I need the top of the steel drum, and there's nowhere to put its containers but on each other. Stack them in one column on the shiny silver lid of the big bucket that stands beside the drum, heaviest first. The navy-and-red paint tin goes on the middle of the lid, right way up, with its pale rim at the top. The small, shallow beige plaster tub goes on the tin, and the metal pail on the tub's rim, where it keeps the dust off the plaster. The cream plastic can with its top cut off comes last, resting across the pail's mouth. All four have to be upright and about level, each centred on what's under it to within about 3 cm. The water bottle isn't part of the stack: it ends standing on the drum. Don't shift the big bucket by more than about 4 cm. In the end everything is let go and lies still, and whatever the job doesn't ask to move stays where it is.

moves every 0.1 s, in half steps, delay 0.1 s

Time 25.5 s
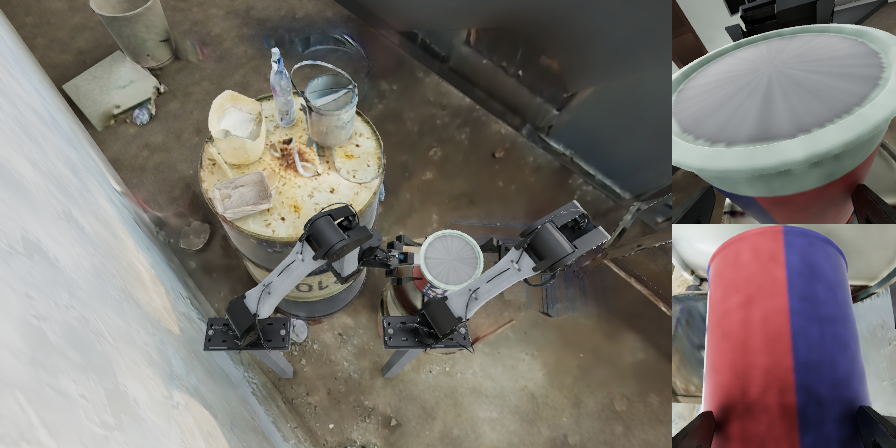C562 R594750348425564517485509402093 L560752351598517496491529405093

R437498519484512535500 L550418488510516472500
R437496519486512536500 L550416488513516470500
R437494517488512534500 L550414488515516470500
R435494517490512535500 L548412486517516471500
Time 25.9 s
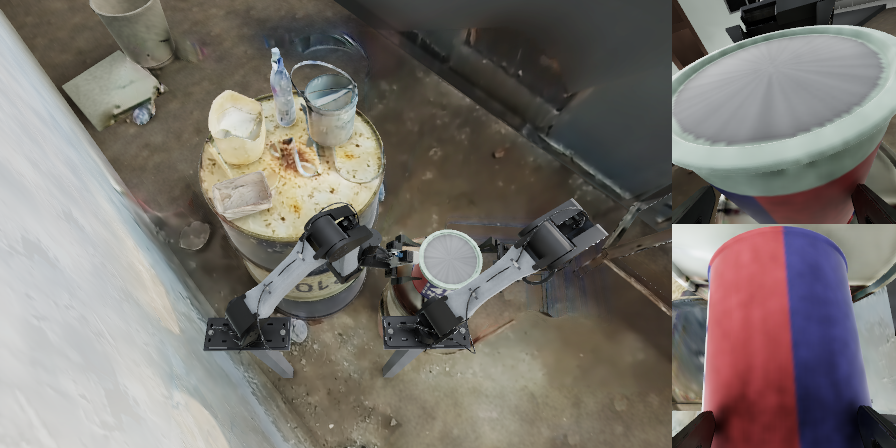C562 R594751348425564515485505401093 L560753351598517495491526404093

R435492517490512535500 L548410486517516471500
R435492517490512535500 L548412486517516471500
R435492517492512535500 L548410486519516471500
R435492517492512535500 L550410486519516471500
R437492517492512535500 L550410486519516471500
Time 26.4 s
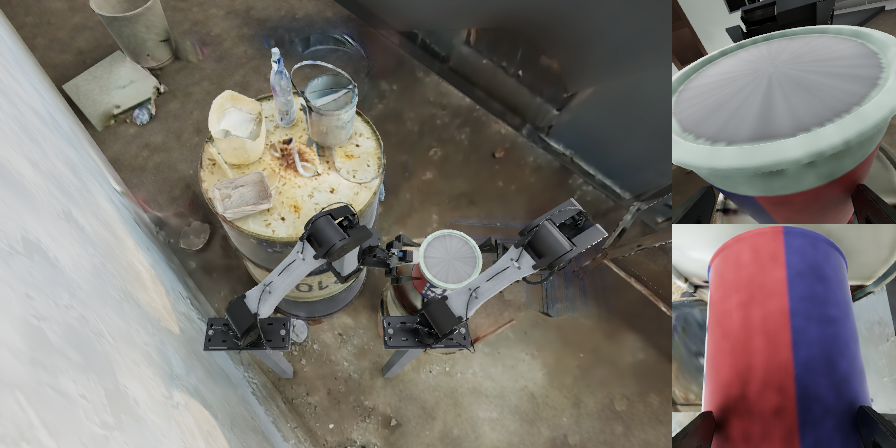C562 R594751348425564514485504401093 L560753351598517495490525404093

R436500523491512541500 L552418489514516472500
R436508529488510546500 L553426491510518472500
R438520530483510551500 L556438498507516475500
R439526528480510553500 L555446502507516477500
R438522519480510545500 L547456498507514479500
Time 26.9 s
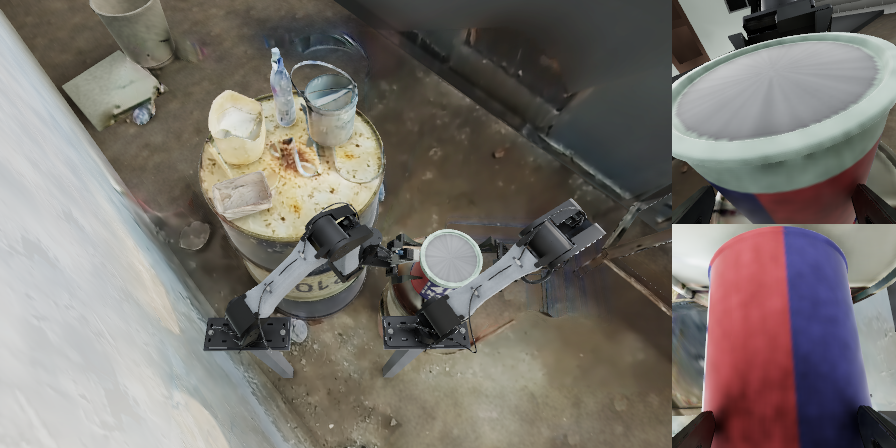C562 R595755350421560512486501401093 L561755352598516494490522403093

R435516515481508539500 L542462493506512481500
R434504512482508535500 L541454490508510481500
R438502511485506532500 L539454492508510481500
R439504509485506530500 L537458492510508484500
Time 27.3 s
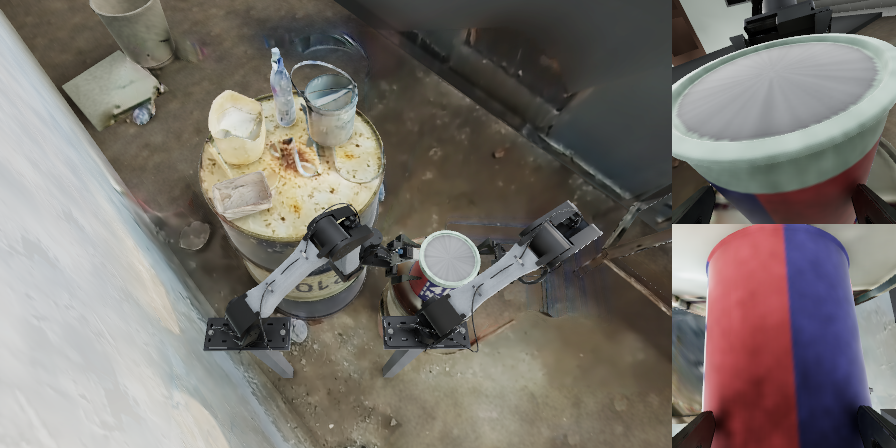C562 R595759351419558510486496401093 L561759353598517493490518402093

R441508508486506528500 L535464491508508483500
R441510506486506528500 L533470491507508485500
R443512506486506528500 L530474492507508487500
R443514506486506526500 L528480492506506489500
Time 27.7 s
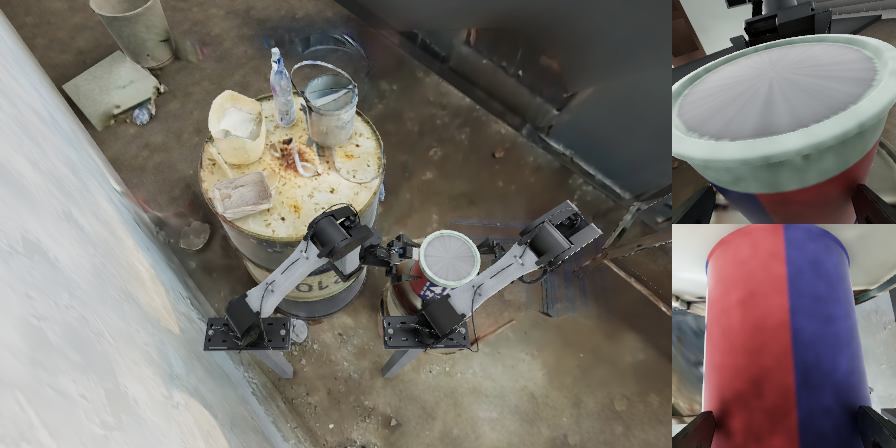C562 R595759351419558510486496401093 L561759354598516493490518402093

R445518507487506524500 L526486491504506491500
R445520507487504524500 L526490491504504491500
R445520507487504524500 L526490491504504491500
R446520505487504524500 L527490489506504493500
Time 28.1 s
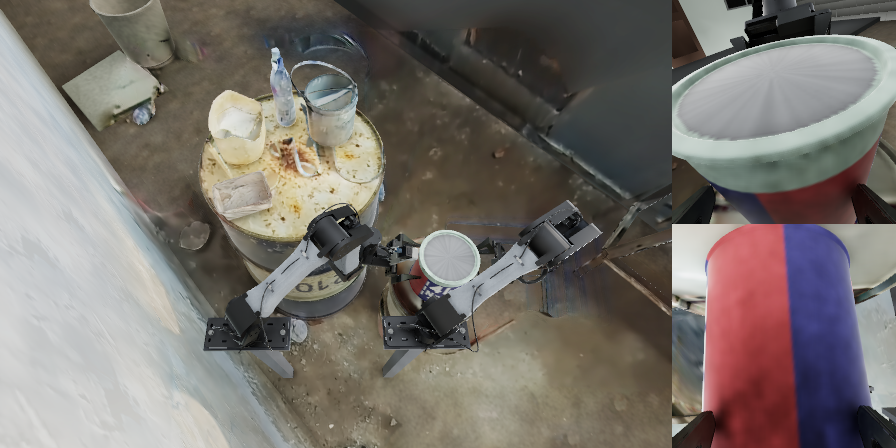C562 R595759352419557510485496401093 L561759354599515493490517402093

R446518505487504524500 L527488489506504493500
R446520505487504524500 L527488489506504493500
R446520505487504524500 L527488489506504493500
R446520505487504524500 L526488491506504493500
R444518504487504524500 L527488489506504493500
R444518504487504524500 L527488489506504493500
R458516503490504518500 L517492496505504495500
R475514503494502511500 L510496500503502497500
R488512499497502505500 L503498505502500498500
R497510495498500502500 L494502509
R521488490 L477476509502498502500
R546468487498502500500 L459448508501496504500
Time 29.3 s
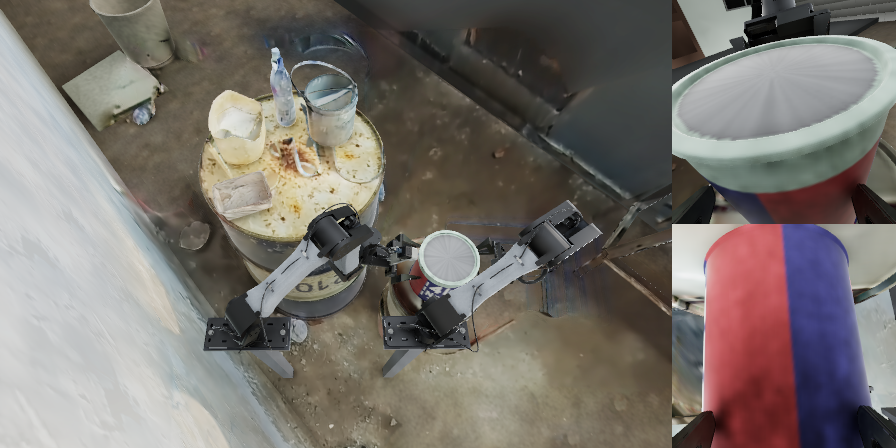C562 R595759351418557509486495401093 L561759354598516492489517402093

R572446479503506484500 L431422506503486515500
R590436471507512467500 L413406512507478524500
R594414463510514455500 L394406524510474529500
R591404458508516453500 L386412535514474528500
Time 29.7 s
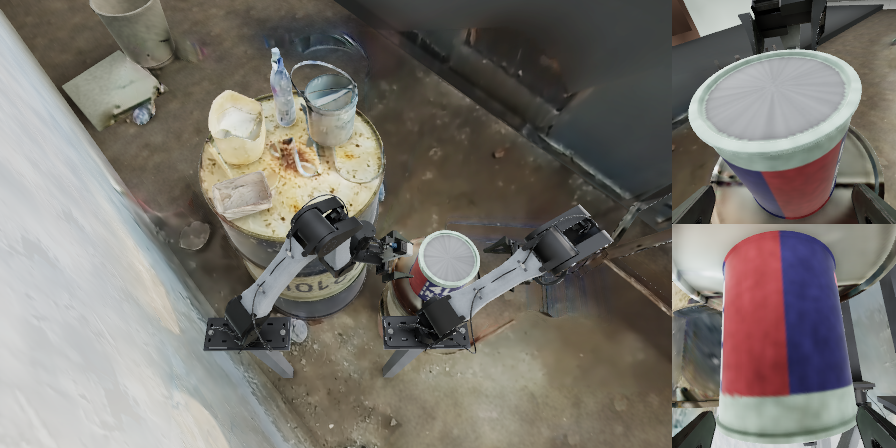C562 R605749349424563515479499402093 L551748352596527495491512401093

R571420458505514460500 L389432541514476521500
R558440461503514468500 L400450538513482517500
R547454463500512473500 L406466529509486516500
R535472473498510481500 L429482517507490514500
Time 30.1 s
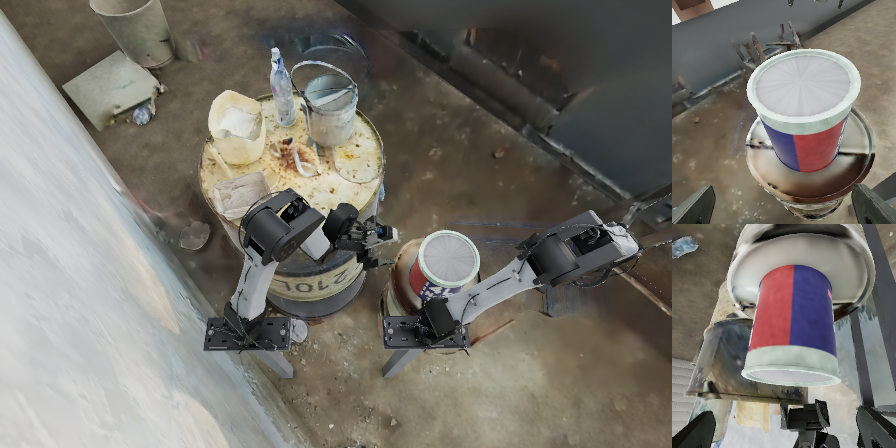C562 R616733343442577526472511405093 L536736357592538505500513401093

R537468473500510480500 L431478516508492510460
R541462472501512476500 L422480512506492511460
R550450468502514472500 L409476515503490513479
R540462474501510478500 L432478512507494508500
